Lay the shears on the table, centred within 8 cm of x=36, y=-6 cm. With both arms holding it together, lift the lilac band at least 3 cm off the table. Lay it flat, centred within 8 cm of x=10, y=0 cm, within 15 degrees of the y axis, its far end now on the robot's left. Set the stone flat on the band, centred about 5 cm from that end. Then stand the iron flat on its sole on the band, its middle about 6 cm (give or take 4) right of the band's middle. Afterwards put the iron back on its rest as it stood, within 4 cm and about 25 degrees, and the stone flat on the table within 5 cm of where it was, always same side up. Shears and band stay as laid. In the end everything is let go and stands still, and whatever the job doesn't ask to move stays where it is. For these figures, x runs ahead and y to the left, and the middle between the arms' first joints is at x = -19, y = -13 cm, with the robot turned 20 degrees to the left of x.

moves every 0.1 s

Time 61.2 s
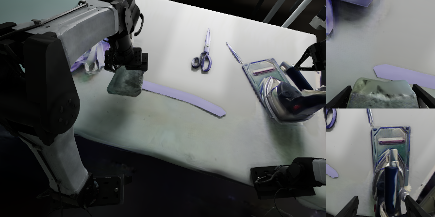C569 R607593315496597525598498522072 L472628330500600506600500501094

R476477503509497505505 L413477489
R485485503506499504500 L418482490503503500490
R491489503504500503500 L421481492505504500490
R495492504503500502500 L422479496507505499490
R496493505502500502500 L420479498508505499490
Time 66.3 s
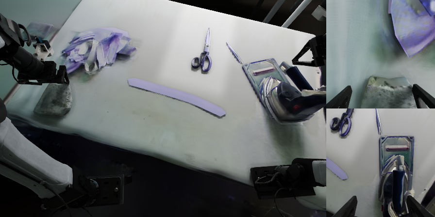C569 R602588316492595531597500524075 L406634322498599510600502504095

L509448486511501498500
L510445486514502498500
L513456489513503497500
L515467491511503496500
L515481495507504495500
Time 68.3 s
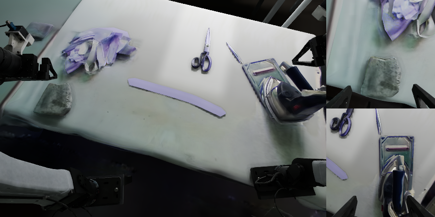C569 R602588316492595531597500524075 L407616316500596527600499504095

hold
hold
hold
hold
hold
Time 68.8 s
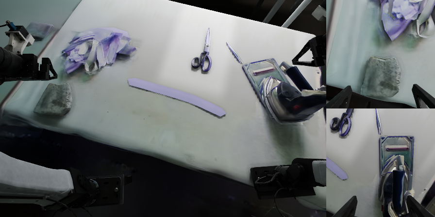C569 R602588316492595531597500524075 L408616316500596527600499503095

hold
hold
hold
hold
hold
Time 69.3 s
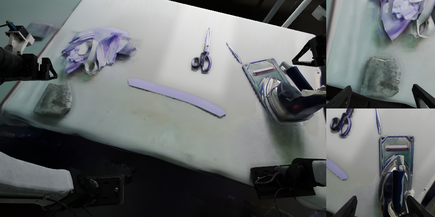C569 R602588316492595531597500524075 L408616316500596527600499503095

done
